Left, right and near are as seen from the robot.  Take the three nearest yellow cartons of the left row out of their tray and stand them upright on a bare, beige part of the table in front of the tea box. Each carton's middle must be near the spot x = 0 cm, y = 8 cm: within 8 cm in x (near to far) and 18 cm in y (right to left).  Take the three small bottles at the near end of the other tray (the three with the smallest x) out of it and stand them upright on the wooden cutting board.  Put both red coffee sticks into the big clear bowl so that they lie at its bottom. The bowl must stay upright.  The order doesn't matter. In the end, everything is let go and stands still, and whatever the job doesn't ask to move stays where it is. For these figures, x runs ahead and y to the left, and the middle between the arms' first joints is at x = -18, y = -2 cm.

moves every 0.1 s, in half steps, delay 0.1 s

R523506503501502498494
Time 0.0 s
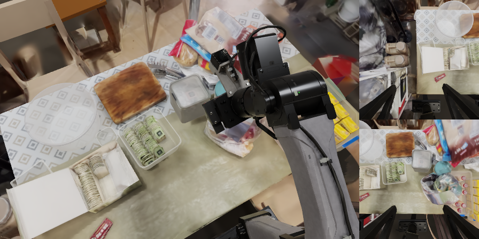C564 R527633323480589541588498548092 L398635256476588540587501549092

R548510507500502496494
R568514508501502494491
R572512508503498495494
R568512503505494496490
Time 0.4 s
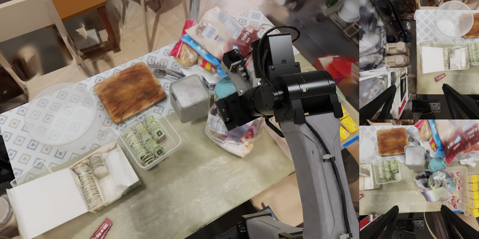C564 R536635325485590540590496543083 L398635256476588540587501549092

R566508502506492496493
R565504504509490496490
R566502507509490496493
R567504509510490494490
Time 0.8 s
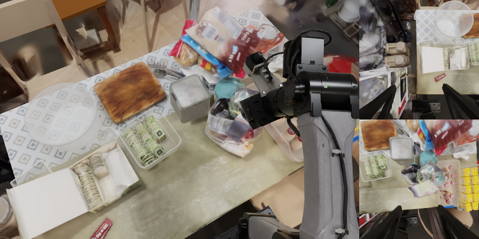C564 R551639326490591539591493540068 L398635256476588540587501549092

R571508511510490494493
R571514516507490495490
R572518521506488496493
R551518524504488497500
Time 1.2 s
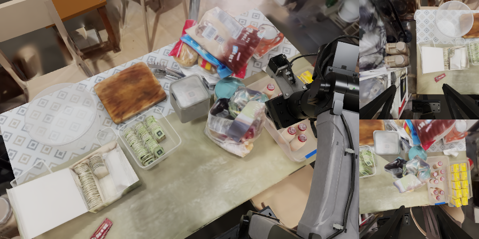C564 R565641327494591542592488538055 L398635256476588540587501549092

R552522526504488497493
R555524528505488498493
R565526531505490498500
R569532535504490497500
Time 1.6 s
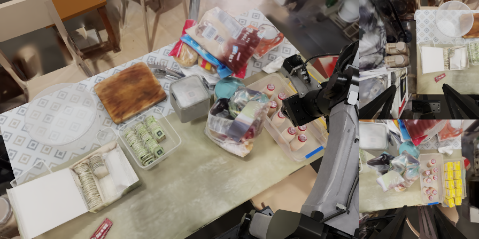C564 R576645330496591541591486539049 L398635256476588540587501549092

R565532540505488498500
R568530543505488498500
R545516534507490499500
R545512539508488497494
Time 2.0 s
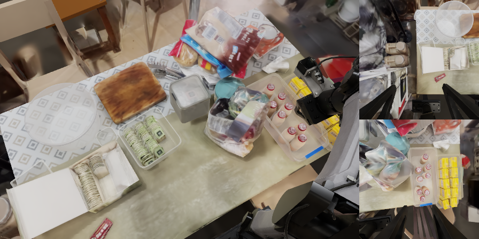C564 R587653334496592538590487541049 L398635256476588540587501549092

R549510545511488497494
R559512548510490498500
R564524551510490498500
R562526554509490500500
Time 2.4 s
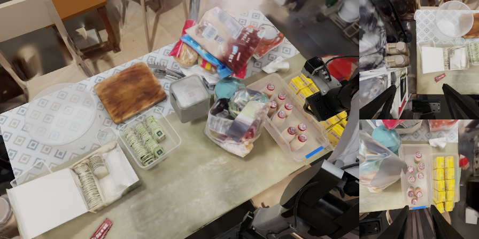C564 R595658339496592538589486543043 L398635256476588540587501549092

R550516548510490498500
R552516551510490498500
R555520551507488499500
R549516545507490499500
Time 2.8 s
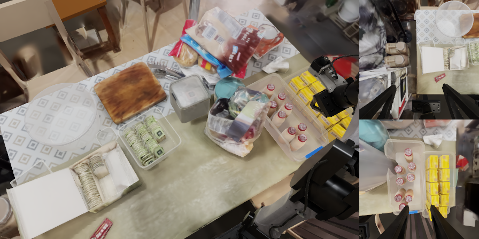C564 R604663345496592539588484545043 L398635256476588540587501549092

R546526542505490503500
R538528535504492505500
R538524535504492505500
R527530527502494505500
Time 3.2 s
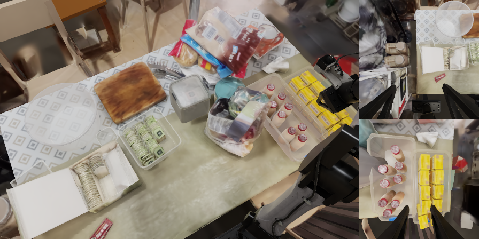C564 R611668350496592538587485547043 L398635256476588540587501549092

R517528520501494507500
R510524516501494507500
R508520515501494507500
R507516513501496507500
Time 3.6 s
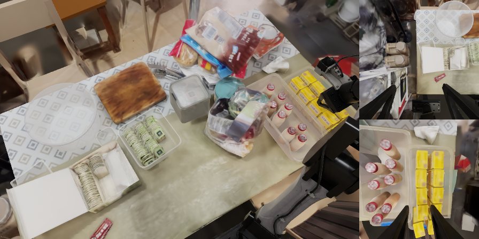C564 R614674352494593535586487549043 L398635256476588540587501549092

R505514512503496508500
R503514511503496508500
R504514509501496507500
R505514512501498507500
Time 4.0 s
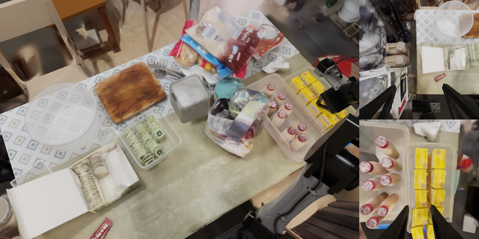C564 R615676353493594534586489549043 L398635256476588540587501549092

R504510509502498505500
R501506507504498506500
R500502504504498506500
R500502504504498506500
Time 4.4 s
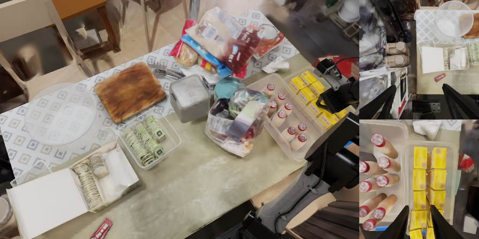C564 R615678354492594534586489550043 L398635256476588540587501549092

R500502504504498506500
R497502505504498506500
R497502505502498505500
R498500504
hold
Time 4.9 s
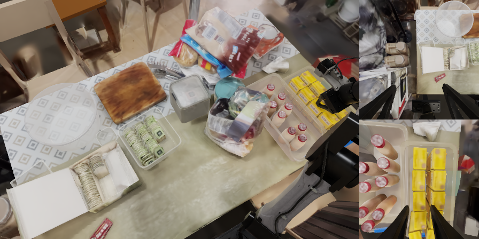C564 R616678355491593536586490550043 L398635256476588540587501549092

R496498498
R497500496
hold
R497502496
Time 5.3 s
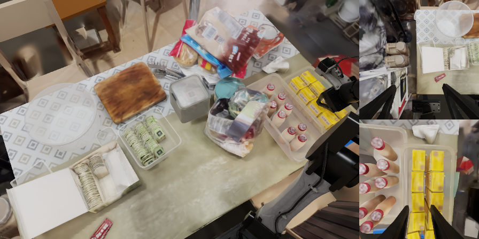C564 R616678355490593536586489550043 L398635256476588540587501549092

R497502496
R497520496495500504500
R497536496492500507500
R497546496489500508500
R497538496492500507500
R497528496493500505500
R497518496
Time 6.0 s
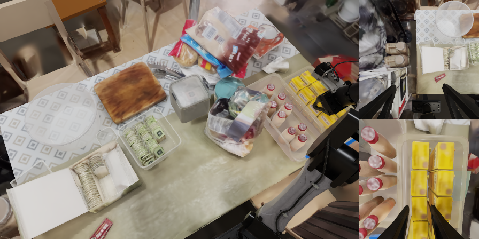C564 R616685355486594532586495550043 L398635256476588540587501549092

R497518496495500504500
R497514496
R496518495
R496516495496500503500
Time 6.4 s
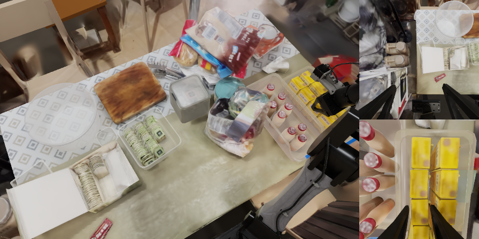C564 R616687355485594531586497550043 L398635256476588540587501549092

R496518494495500504500
R496522494494500504500
R496520495494500504500
R496512495
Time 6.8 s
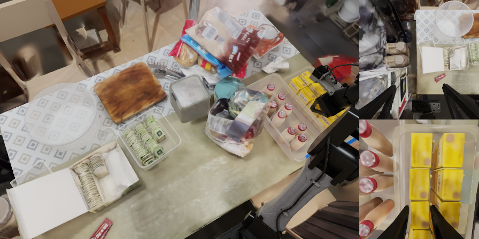C564 R616689355484594530586498550043 L398635256476588540587501549092

R497506496
R497502496
R497502496
R497502496
R497502496
R497502496
R497502496
R497502496
R497502496
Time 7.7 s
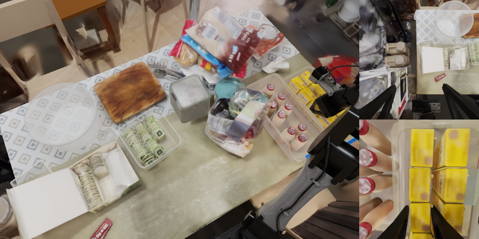C564 R615689354484594529586499550043 L398635256476588540587501549092

hold
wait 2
R501502498500500500493
R501502498500500500493
R501502498500500500486
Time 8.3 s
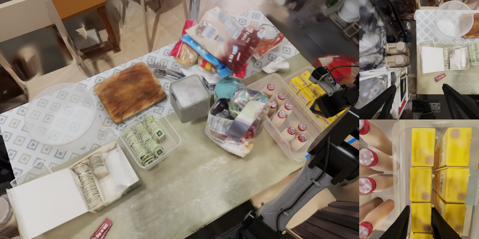C564 R615689354483594528586500550038 L398635256476588540587501549092

R498502499500500500486
R498502499500500500486
R500502500500500500486
R501502498500500500493
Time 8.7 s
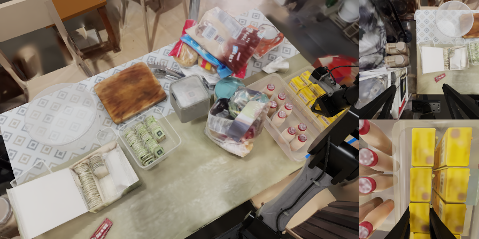C564 R615689354483594528586500550031 L398635256476588540587501549092

R500502500500500500493
R496484500501500498493
R491468500502500496490
R489440499504504493490
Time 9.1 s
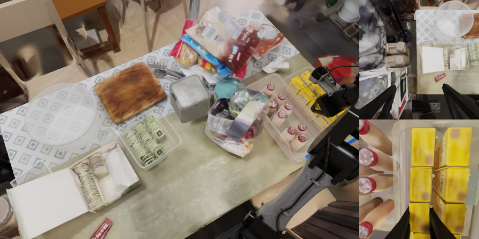C564 R615689354483594528586500550030 L398635256476588540587501549092

R490410497505506491490
R488370496506508488490
R487328498512510481490
R490344502515508483490
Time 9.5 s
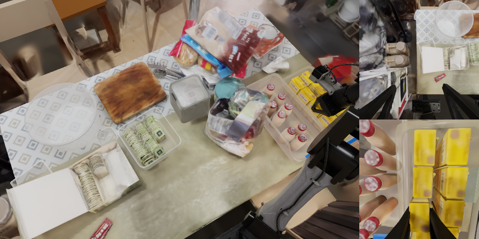C564 R615683354486595526587499549030 L398635256476588540587501549092

R480342494515508483490
R475350487514508487490
R458368472512508490490
R441380457512506490490
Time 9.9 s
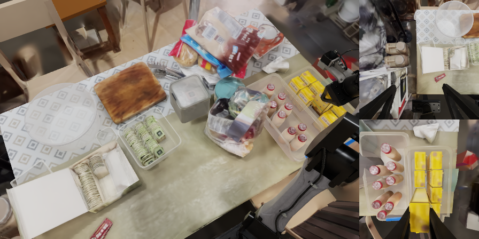C564 R614668353492595530588493546030 L398635256476588540587501549092

R442402455511506492490
R436424449510504494490
R436446449511504497490
R448460462511504497490
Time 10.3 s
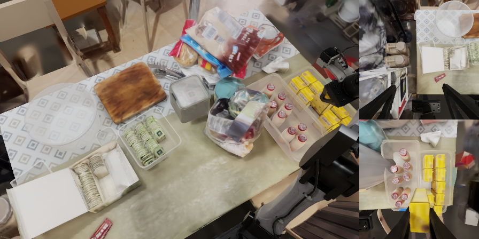C564 R604660344491595529589495546030 L398635256476588540587501549092

R453454469515502492490
R455450475518502491490
R444450465518502491490
R439448460521502490490
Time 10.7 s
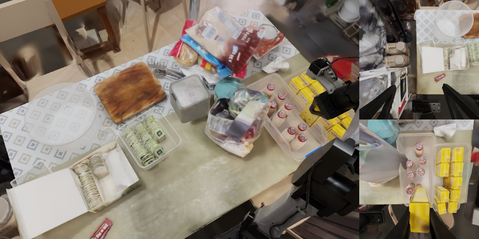C564 R595660335489596527589498546030 L398635256476588540587501549092

R457450478521502490490
R458454476521502490490
R453460474519502494490
R455466475516502495490
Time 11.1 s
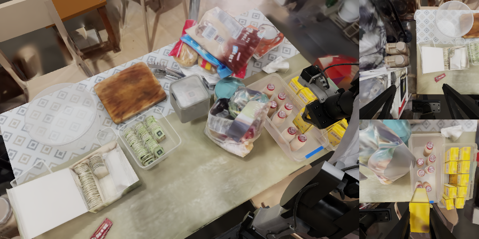C564 R588658329490595528589496546030 L398635256476588540587501549092

R449460472519502494490
R444460465518502496490
R447466466515502497490
R444464465515502497490
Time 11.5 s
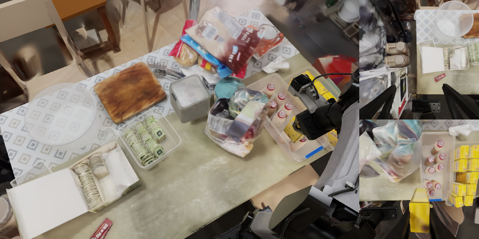C564 R579656322490595530589494546030 L398635256476588540587501549092

R438468459514502498490
R441474461512502499490
R434472457512504499490
R430476457511504501490
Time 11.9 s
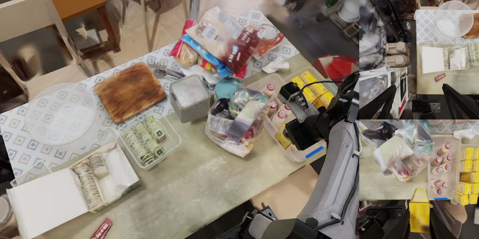C564 R571654316490594533588493547030 L398635256476588540587501549092

R433480459508504502490
R432482461506506501490
R432484465506506501490
R422488469504506500490
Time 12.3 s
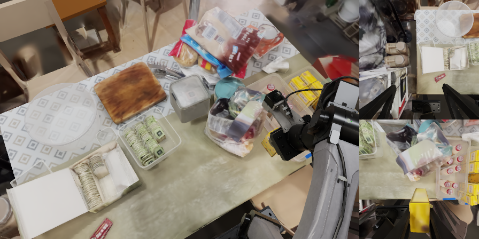C564 R561653311489594533587494549030 L398635256476588540587501549092

R419486470506510501490
R433486477506512501490
R437490483506516501490
R436490494506518501490
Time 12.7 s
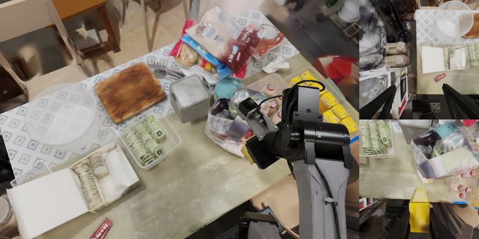C564 R547653306487594530585495552030 L398635256476588540587501549092

R448490500506516501490
R447488507511518501490
R442490513511518501490
R437490517513514502490
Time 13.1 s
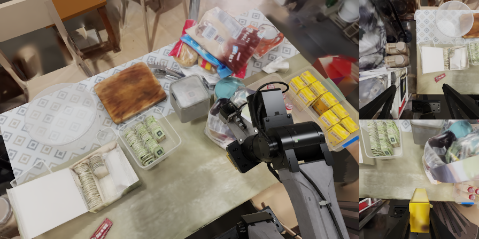C564 R536654303488596526585496553030 L398635256476588540587501549092

R433490522512518506490
R427486524514520507490
R438480525518516509490
R439476523520516510490
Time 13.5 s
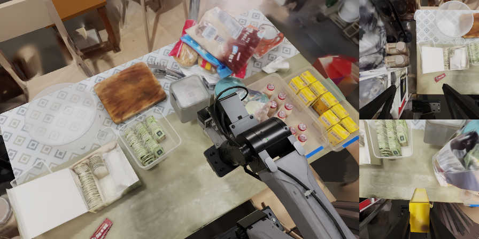C564 R525657300490597521584497554030 L398635256476588540587501549092

R439470523521518511490
R425470516520514513490
R418470515521514515490
R418470507520514517490
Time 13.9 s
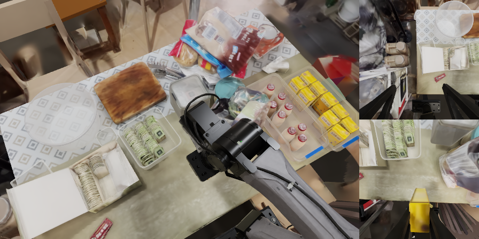C564 R514658298492598520585496553030 L398635256476588540587501549092

R415470504520514519490
R411468498519516521490
R409468494519516521490
R408470487518516523490
